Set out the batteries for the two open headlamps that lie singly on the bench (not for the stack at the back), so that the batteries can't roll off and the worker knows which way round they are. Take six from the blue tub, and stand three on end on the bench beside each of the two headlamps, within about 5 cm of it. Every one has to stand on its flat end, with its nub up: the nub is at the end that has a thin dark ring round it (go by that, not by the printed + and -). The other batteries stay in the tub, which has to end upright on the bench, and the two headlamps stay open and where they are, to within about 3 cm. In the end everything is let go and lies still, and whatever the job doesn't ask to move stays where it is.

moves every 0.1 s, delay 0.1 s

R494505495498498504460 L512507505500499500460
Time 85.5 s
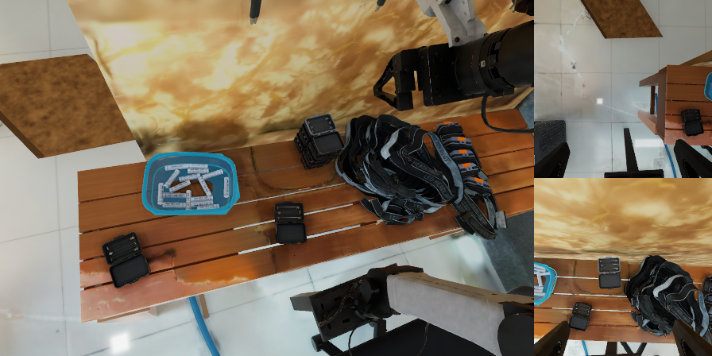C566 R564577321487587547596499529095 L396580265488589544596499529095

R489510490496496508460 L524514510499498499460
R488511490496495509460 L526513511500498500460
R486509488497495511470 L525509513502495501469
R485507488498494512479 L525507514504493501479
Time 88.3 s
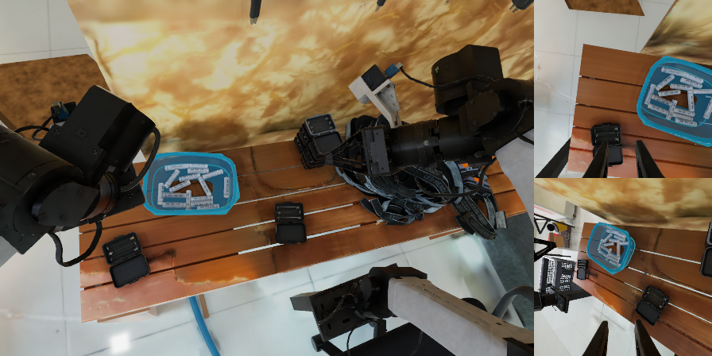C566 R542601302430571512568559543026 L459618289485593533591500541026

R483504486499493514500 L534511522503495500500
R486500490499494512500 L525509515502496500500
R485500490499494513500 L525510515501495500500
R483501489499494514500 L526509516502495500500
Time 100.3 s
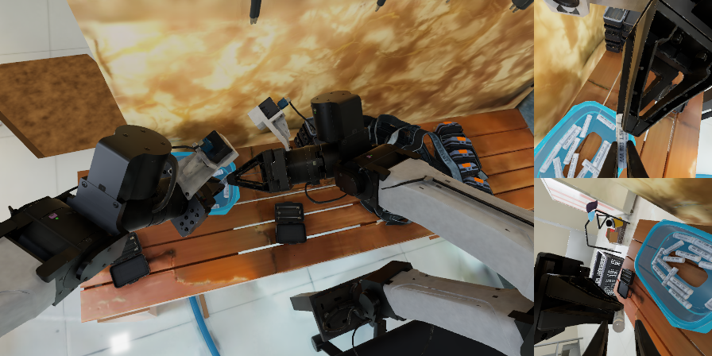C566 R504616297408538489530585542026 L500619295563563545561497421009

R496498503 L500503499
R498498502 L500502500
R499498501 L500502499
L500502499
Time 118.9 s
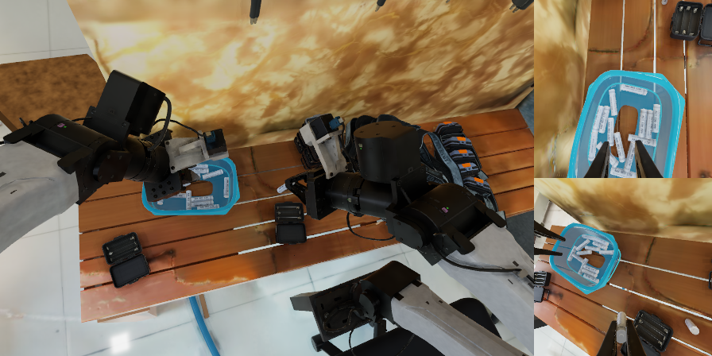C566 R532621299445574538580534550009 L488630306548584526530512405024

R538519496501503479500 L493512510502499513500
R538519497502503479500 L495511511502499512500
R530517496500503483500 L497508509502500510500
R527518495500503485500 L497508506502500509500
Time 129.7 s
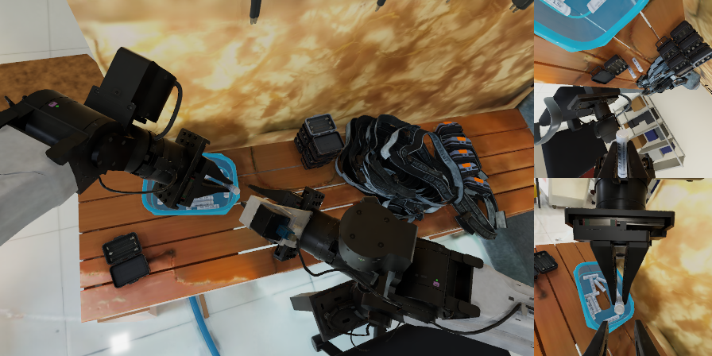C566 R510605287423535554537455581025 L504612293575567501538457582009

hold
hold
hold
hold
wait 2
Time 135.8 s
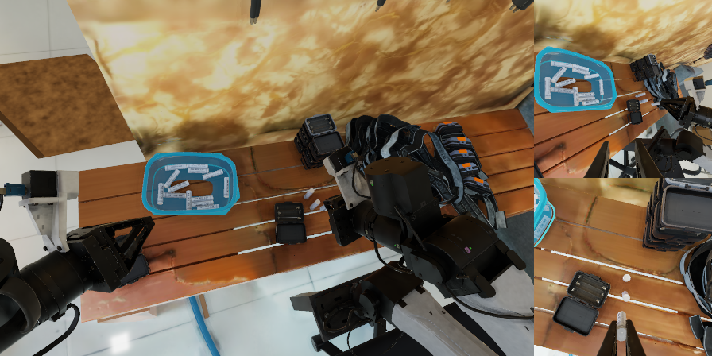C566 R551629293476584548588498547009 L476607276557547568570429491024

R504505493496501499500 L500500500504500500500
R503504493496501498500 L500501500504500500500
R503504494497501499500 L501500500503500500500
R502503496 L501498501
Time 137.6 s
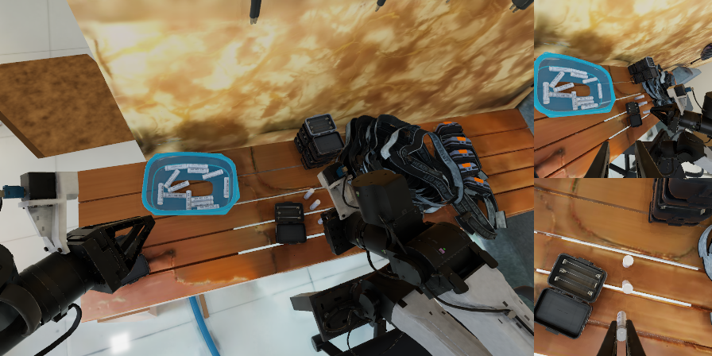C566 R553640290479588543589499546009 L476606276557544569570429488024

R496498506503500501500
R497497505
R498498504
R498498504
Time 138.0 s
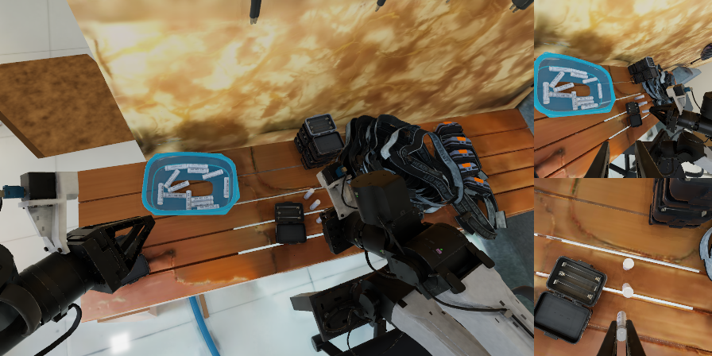C566 R553641291478587544589499545009 L476606276557544569570429488024

R498498504
R498502503
R498505502
R499509501
R500510501
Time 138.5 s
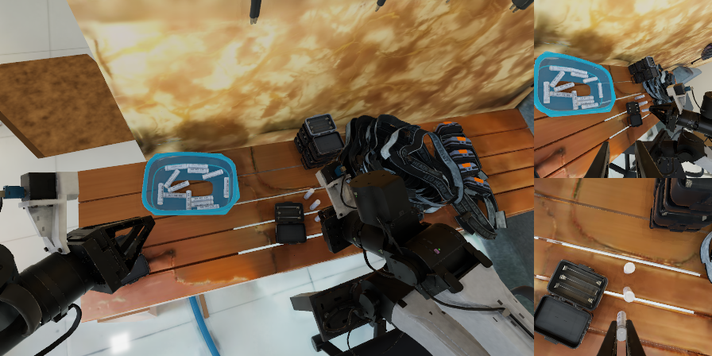C566 R552641291478587545589499546009 L476607276557545569570429488024

R500507502
R500503502
R500501502
hold
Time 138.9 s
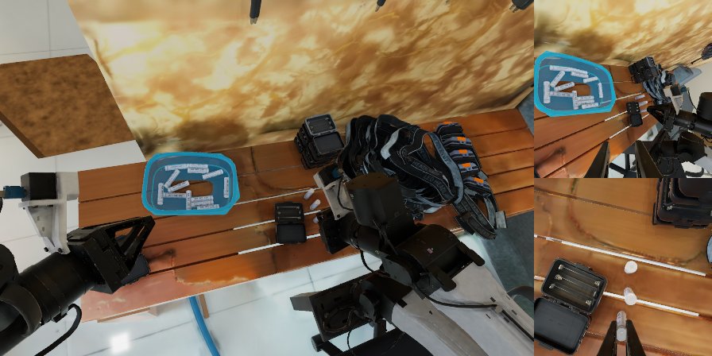C566 R552643292478587545589499546009 L476607276557545569570429488024

hold
hold
hold
hold
R501499500500500500516
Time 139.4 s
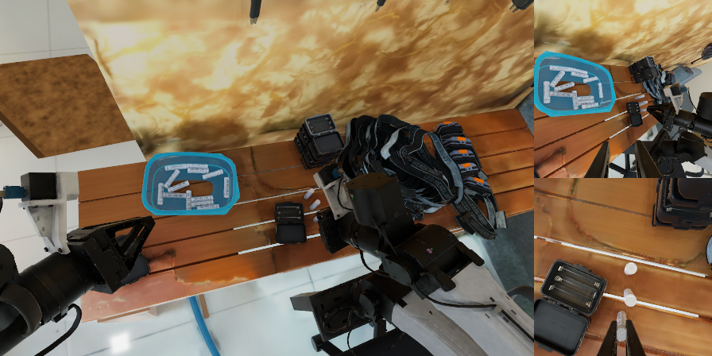C566 R552643292478586545589499546009 L476607276557545569570429488024

R500497501500500500516
R500495501501500500511
R499493501
R500484501
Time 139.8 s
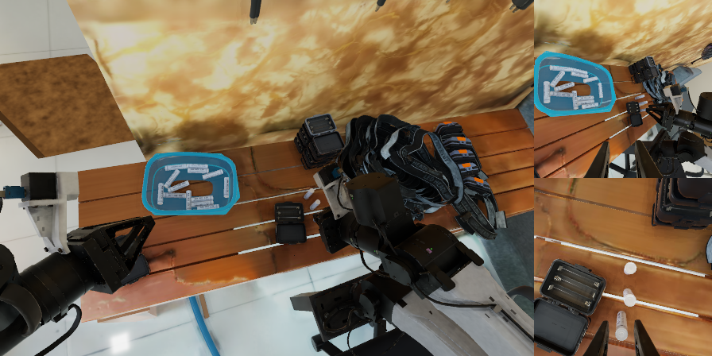C566 R552643292478586545589499546025 L476607276557545569570429488024

R500475501
R499463501501498501500
R499458500500497500500
R487467500500489497500
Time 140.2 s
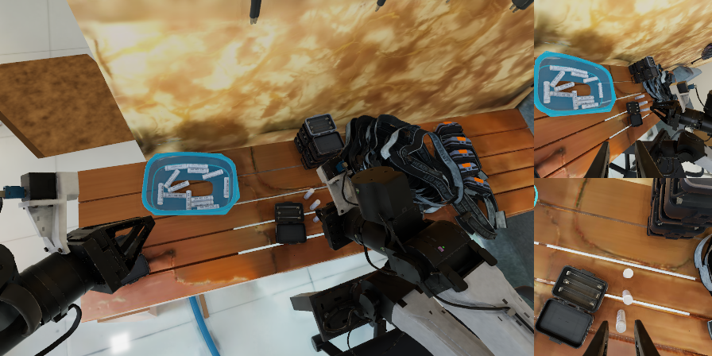C566 R552636293477585547589499546025 L476607276557545569570429488024

R477478500498481494500
R467492500498475491500
R463495504499474492500
R460495508502473494500
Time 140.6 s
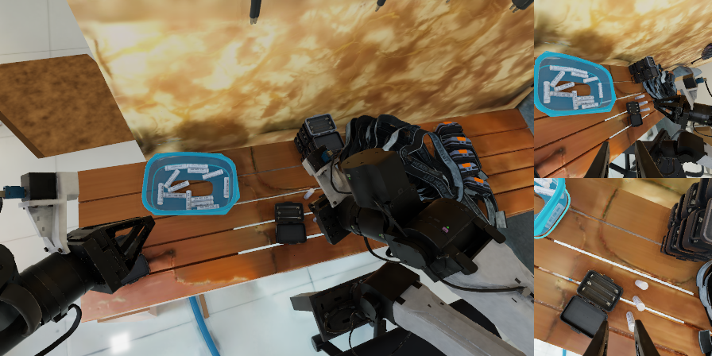C566 R545632293475588540579495561025 L476607276557545569570429488024

R457492513504473496500
R454491514506472496500
R452491514505471497500
R452490513505471497500
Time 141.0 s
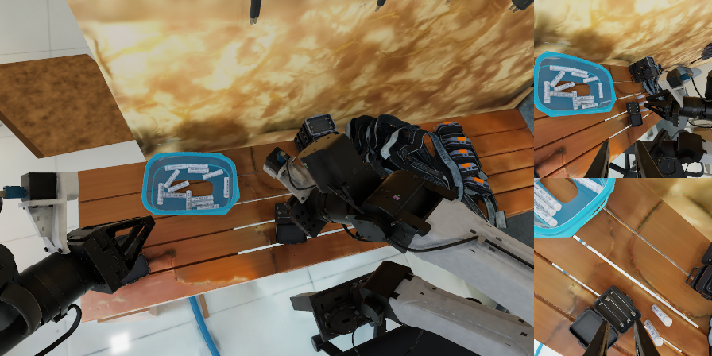C566 R533634296475592531560489579025 L476607276557545569570429488024

R452489513505471498500
R452490511504470498500
R453491510503470497500
R453492509502470496500
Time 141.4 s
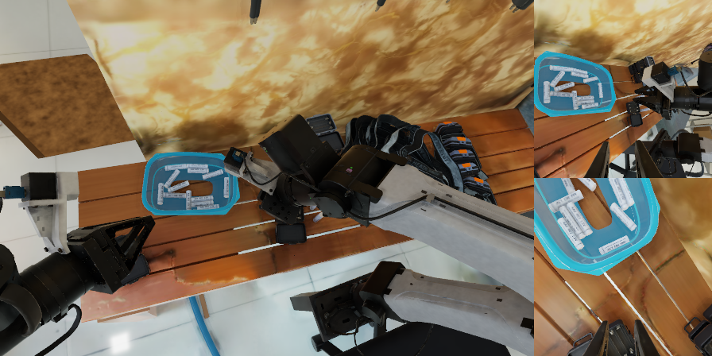C566 R520634300473593526536485592025 L476607276557545569570429488024

R453493508502470496500
R455494506501469496500
R457496504500469495500
R459497503500469494500
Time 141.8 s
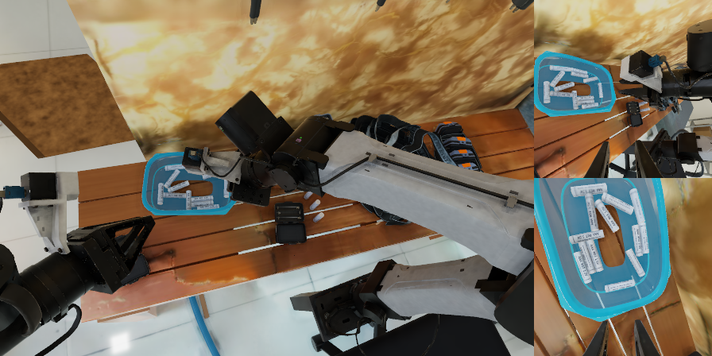C566 R505634304471594521509481598025 L476607276557545569570429489024

R460498501499469493500
R475499497498477494500
R479500495498479494500
R483501494497480494500
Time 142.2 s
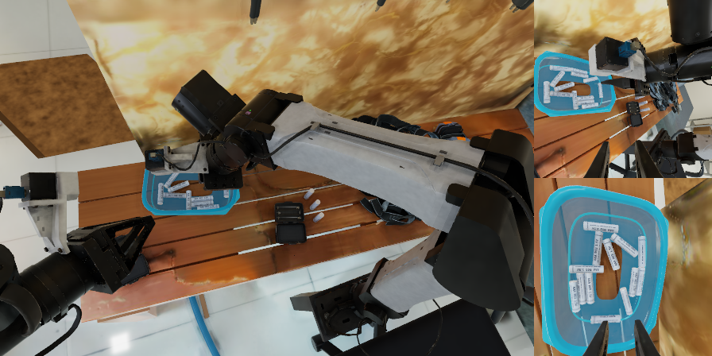C566 R492634308472595516483479596025 L476607276557545569570429489024

R480501496497480494500
R486502495497484495500
R491504493497486495500
R493505492497488496500
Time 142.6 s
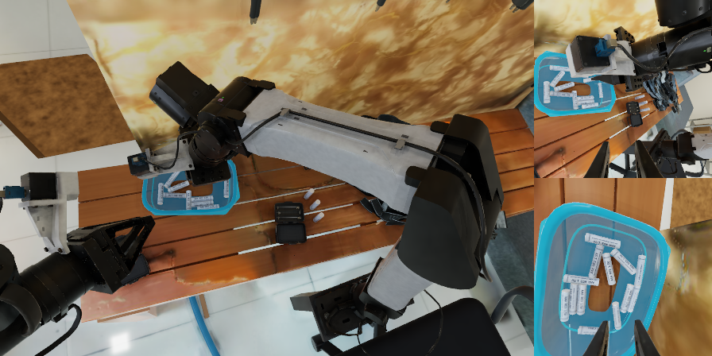C566 R486635309474596512468479593025 L476607276557545569570429489024

R492505493497488496500
R493506493496489497500
R493505494496490497500
R493504493496490497500
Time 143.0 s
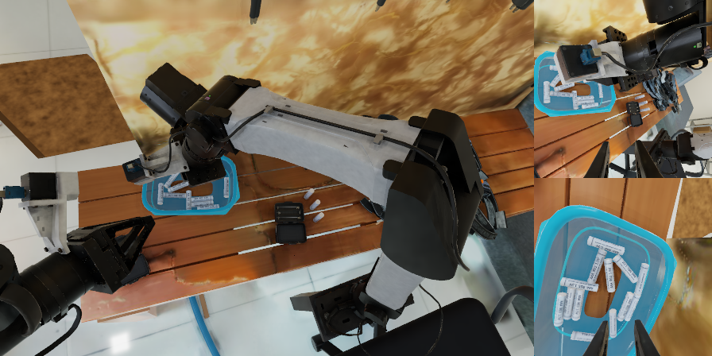C566 R484637309476597510460480589025 L476607276557545569570429489024

R493504493497490497500
R495503492496491497500
R498502492496493498500
R499500493496495498500
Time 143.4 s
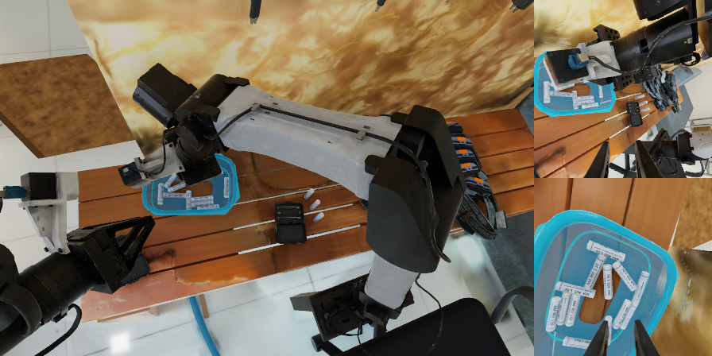C566 R482638310477597509454481587025 L476607276557545569570429489024

R500499492496497499500
R500499493496497499500
R500500493496497499500
R500500492496497499500
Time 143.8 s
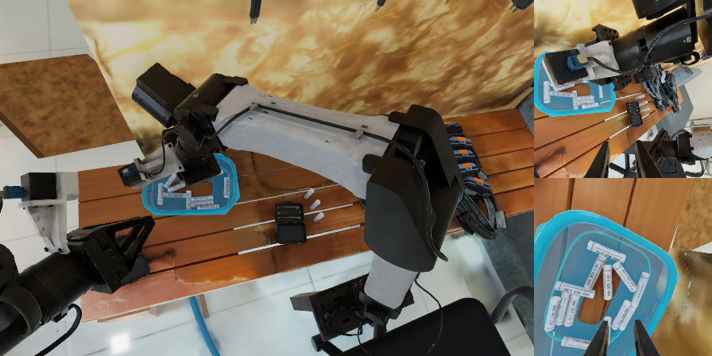C566 R482638310477597509453481586025 L476607276557545569570429489024

R500500493497498499500
R500500495497499499500
R500500497
hold
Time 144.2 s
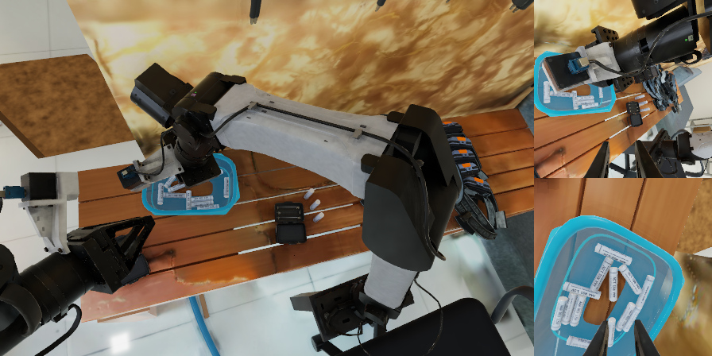C566 R481638308478597505451484586025 L476607276557545569570429489024

hold
hold
hold
hold
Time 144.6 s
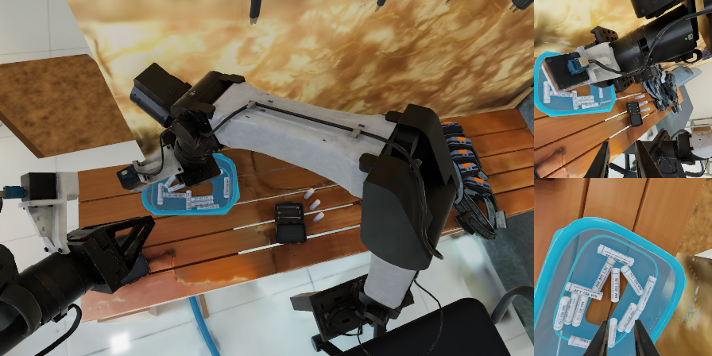C566 R482638308478597504451485586025 L476607276557545569570429489024

R498510499501502500493
R496519498501504500493
R495522497500504500495
R498525498500504500500
R499522501501504500500
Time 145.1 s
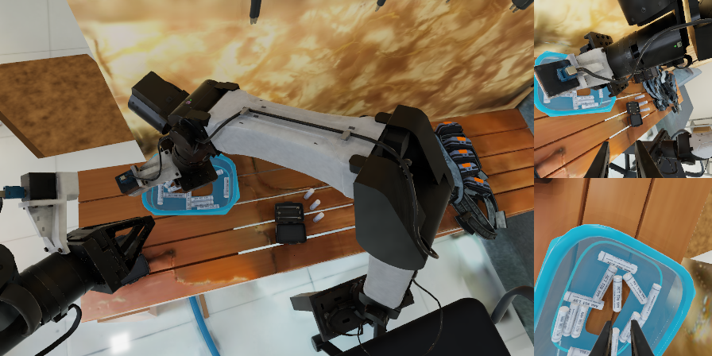C566 R480642307478597504451485586018 L476607276557545569570429489024

R500518502501504500500
R499515503502503500500
R500511502
R502508501
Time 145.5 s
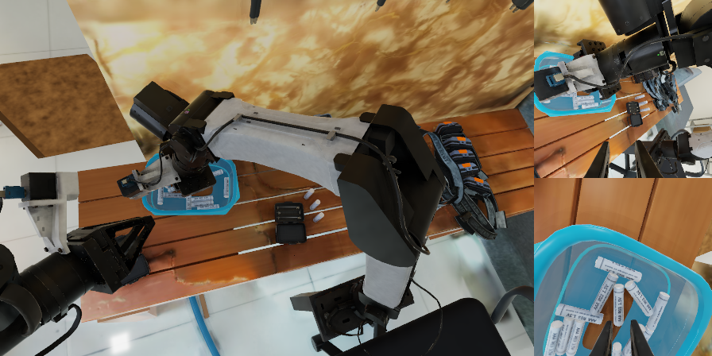C566 R480646307478597504452485587018 L476607276557545569570429489024

R502506501
R503506501
R503506501
R504506501
